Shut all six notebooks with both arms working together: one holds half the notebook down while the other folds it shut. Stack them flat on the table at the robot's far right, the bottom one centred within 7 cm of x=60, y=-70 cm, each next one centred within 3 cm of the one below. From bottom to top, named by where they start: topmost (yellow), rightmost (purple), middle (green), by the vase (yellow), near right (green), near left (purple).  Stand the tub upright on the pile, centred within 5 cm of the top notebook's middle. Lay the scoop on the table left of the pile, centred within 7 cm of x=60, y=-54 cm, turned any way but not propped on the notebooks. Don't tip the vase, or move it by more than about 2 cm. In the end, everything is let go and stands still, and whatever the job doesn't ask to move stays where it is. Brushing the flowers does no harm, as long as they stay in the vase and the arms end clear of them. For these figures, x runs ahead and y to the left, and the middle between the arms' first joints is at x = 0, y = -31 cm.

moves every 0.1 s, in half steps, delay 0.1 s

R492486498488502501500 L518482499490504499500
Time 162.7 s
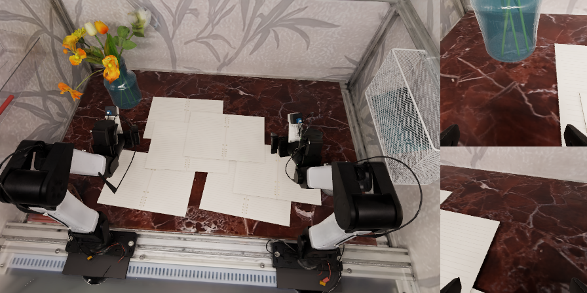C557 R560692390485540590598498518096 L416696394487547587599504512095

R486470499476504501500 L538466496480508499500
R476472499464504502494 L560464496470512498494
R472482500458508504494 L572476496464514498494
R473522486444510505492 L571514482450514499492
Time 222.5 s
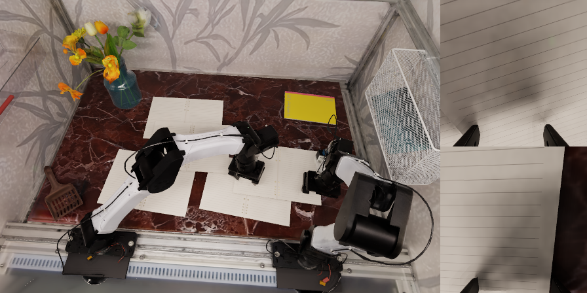C557 R582713344494599515599508486064 L529710350514599492591484461058

R477514513507496510500 L498514496
R477514513507496510500 L498514496
R477514513507496510500 L498512498
R477514513507496510500 L498512496
R477514513507496510500 L498512498
R477514513507496510500 L498512496
R477514513507496510500 L498512498
R477514513507496510500 L498512498
R477514513507496510500 L496504498
R477514513507496510500 L492496500
R488508509507498510500 L476472499
R498502504507498510500 L462452500496500502500
R504498502507496510500 L452438499494500504500
R504498502507496510500 L456436497494500504500
R504484504504496504500 L464436500
R504474506 L474436506
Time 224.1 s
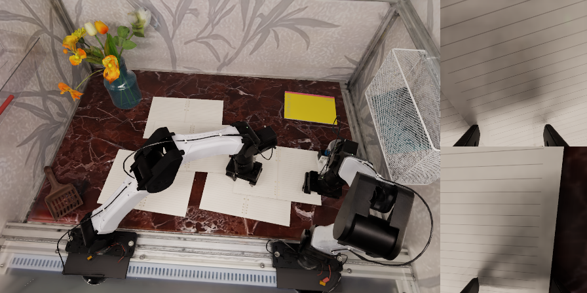C557 R582712343489598518598513487064 L526711349510599490591487461058

R507466510 L484436507502500492500
R509460514 L488436507504500492500
R511458515506500496500 L492434508503500490500
R509460514506500496500 L497430512505500488500
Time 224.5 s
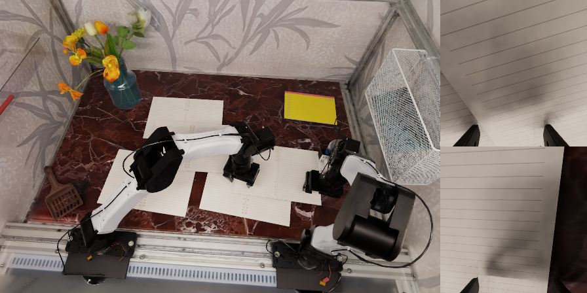C557 R582710343488598516598514488064 L523711348507599488592489462058

R509462512506500498500 L497436510505500490500
R509464514506500498500 L498452508504500492500
R511464513506500496500 L498474502
R509468516506500496500 L500496498
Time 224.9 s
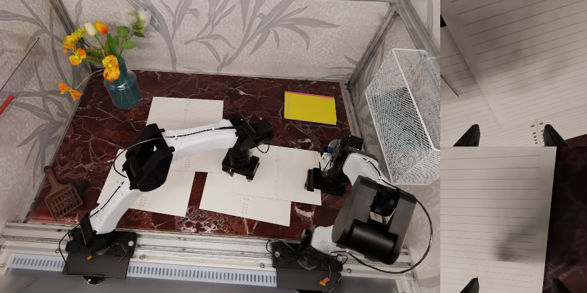C557 R582707343488598516598514487064 L523703350512599491591485462058

R507474514506500496500
R507478514506500496500
R507480514508500496500
R509480516508500496500
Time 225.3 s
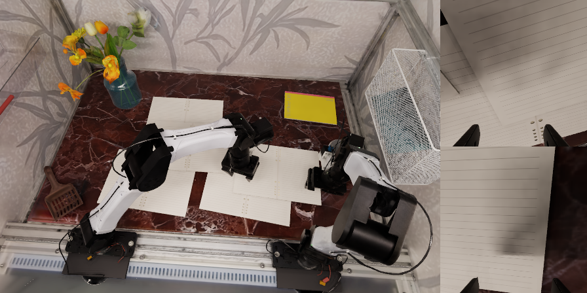C557 R582706343487598515598515487064 L523702350512599490591485461058

R509480516508500496500
R507484514508500496500
R504490508
R502496502
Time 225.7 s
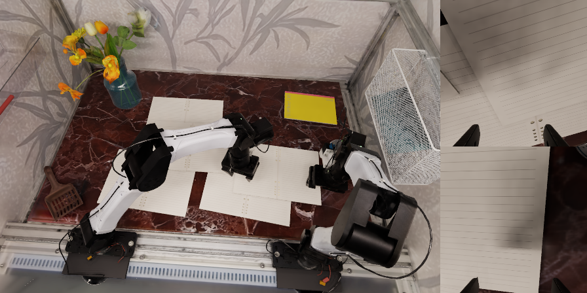C557 R583704345489598518598514488064 L523702350512599490591485461058

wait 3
R502510500 L498510500
R502520500 L496518500
R500530498 L494526498
R498540494 L494526500
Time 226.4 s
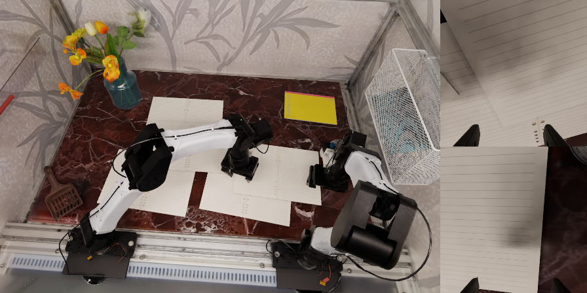C557 R583704345490597520598513488064 L522704349511599490591485461058

R495546490 L498526502
R498546492 L502524504
R500536494 L504516506
R500532494 L504514506
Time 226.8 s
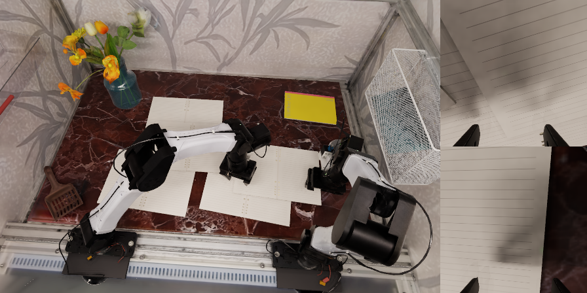C557 R583708345490597520598513488064 L521708349511599489591486461058

R498532494 L504516506
R498532492 L502520502
R495534490494498502500 L500522502
R497532490 L500524502
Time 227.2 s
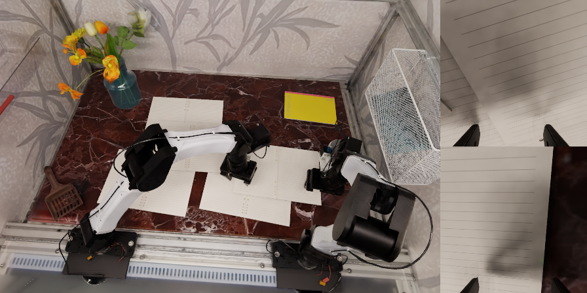C557 R584710346490597520598513488064 L522709349512599490591485461058

R495530490 L498526502
R495526488 L498524502
R495522488 L498520500
R495518488 L498518500
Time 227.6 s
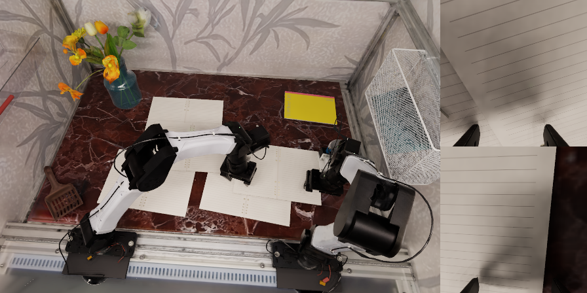C557 R584712346490597520599513488064 L522711349513599491591484461058

R495518486 L496518500
R493518486494500502500 L496518500
R493518486494500502500 L496518500
R495516488 L496516500
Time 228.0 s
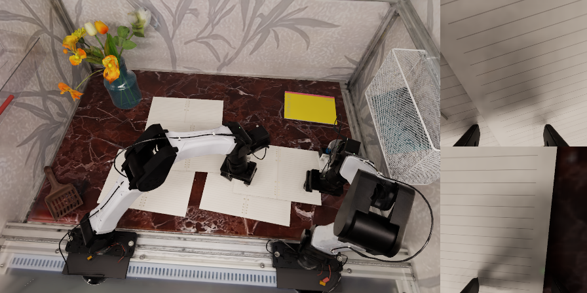C557 R584712346490597520599513489064 L522711349513599491591484461058

R495516488 L496514500
R495516488 L496514500
R495516488 L496514500
R495516488 L496512500
R495516488 L496512500
R495516488 L496512500
R495516488 L496512500
R495516488 L496512500
R495516488 L496512500
R495516488 L496512500
R489512491 L508512500500502506500
R483508491 L516510501500502508500
R482506493 L522510503502502508500
R482504493 L526510502504502504500
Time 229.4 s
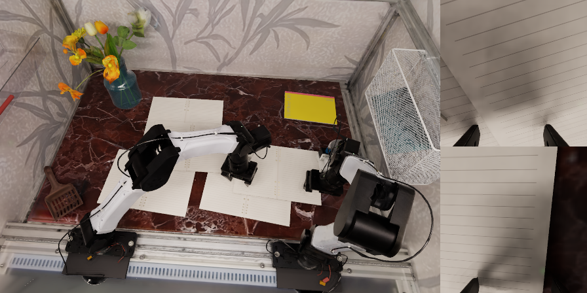C557 R584712346490597520599512489064 L522711350510599489591486462058

R478506495 L530506504506500498500
R476506495 L536506504508502492500
R476506495 L538504504509502489500
R478510495 L542502504509502487500
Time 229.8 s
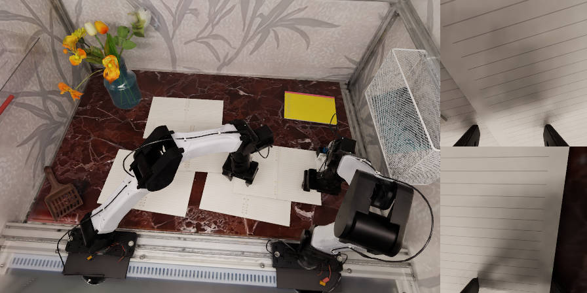C557 R582713346491598519599511490064 L523711350507599487592489462058

R480514493498504506500 L546502503509504485500
R479514491498502506500 L546502505509502485500
R477514489496502508500 L544502503509502485500
R477512489496500508500 L544502503509502485500
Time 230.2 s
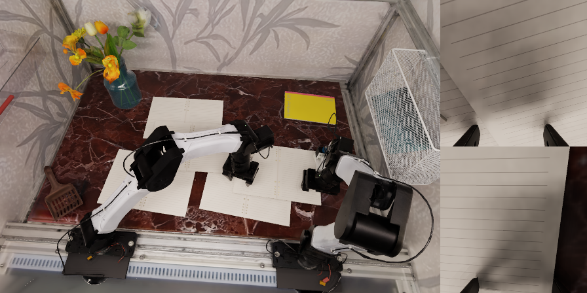C557 R582713347493598520599510488064 L523711350507599488592489462058

R477512489496500508500 L544502503509502485500
R477512489496500508500 L544502503509502485500
R477512489496500508500 L544502503509502485500
R479512489497500510500 L544502503509502485500
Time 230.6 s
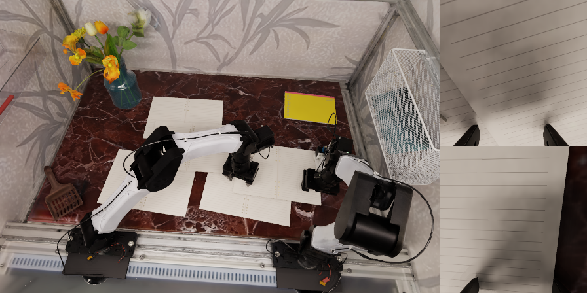C557 R582713347493598520599509488064 L523711350506599488592489461058

R479512489497500510500 L544502503507502484500
R477512489497500510500 L544502503507502484500
R477512489497500510500 L544502503507502484500
R477512489497500510500 L544502503507502486500
R477512489497500510500 L544502503507502484500
R477512489497500510500 L544502505507502484500
R500500500500500500500 L500500500500500500500
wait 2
L504500494
R486508499498500506500 L520494493503504490500
R472518498497500510500 L535486490509506481500
R472518498497500510500 L535480490509504481500
R474516498497500510500 L534472494507504484500
R474516498497500512500 L534462494505504486500
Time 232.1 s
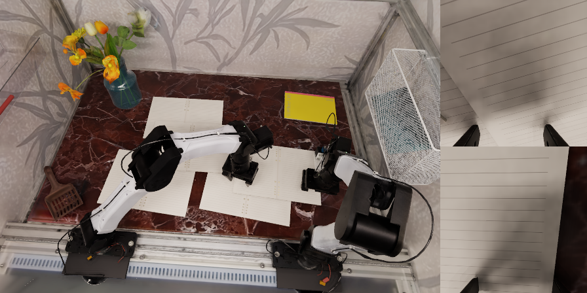C557 R582713347495598519599508488064 L523711350508599489591488461058

R474516498497498512500 L534454494505504486500
R474516498497498512500 L536450494505504486500
R474516498499498512500 L534444494505504488500
R474516498499498514500 L528444494505502490500
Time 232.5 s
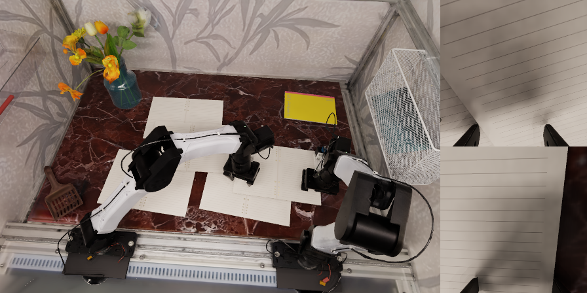C557 R582713347495598519599508487064 L525710349510599490591486461058

R474516498499498514500 L522446493504502492500
R474516498499498514500 L514454491
R474516498499498514500 L513452489
R474516498499498514500 L515452489
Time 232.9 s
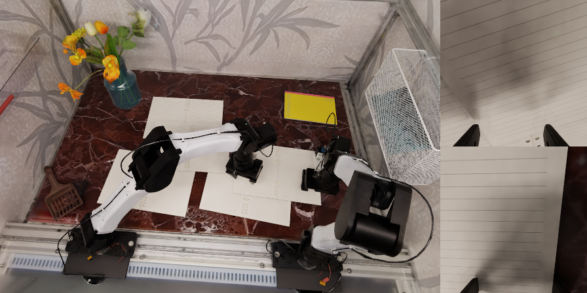C557 R582713347495598519599508487064 L526707350512599491590485460058

R474516498499498514500 L513456489
R474516498499498514500 L513460489
R474516498499498514500 L511464489
R474516498499498514500 L512466491
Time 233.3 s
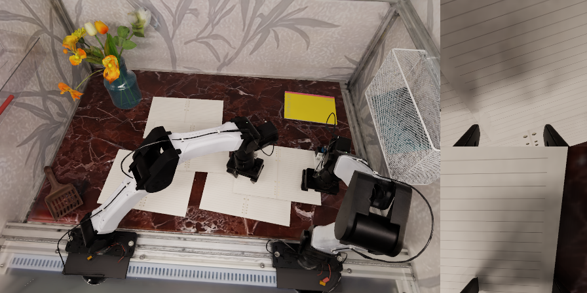C557 R582713347495598519599508487064 L527706350512599490590485460058

R474516498499498514500 L512464491502502494500
R474516498497498512500 L514464491504502494500
R474516498499498514500 L512468491504502494500
R474516498499498514500 L508472496
